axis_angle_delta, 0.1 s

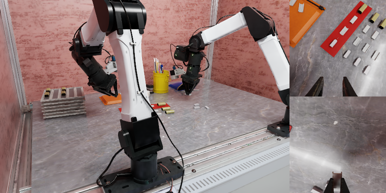R 399 -136 53, 13 4 -99, 41 -91 2, 13. L 394 251 102, 28 -55 -79, -88 -48 2, 32. Camera -370 485 360, 85 -42 -32, -44 -90 0

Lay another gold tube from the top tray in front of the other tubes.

right position: -1.9 3.9 1.1; rotation: 0.17 -0.13 0.98 10.2; gripper: 0.7
left position: 2.7 3.9 1.8; rotation: 0.27 0.04 0.96 12.9; gripper: 3.4
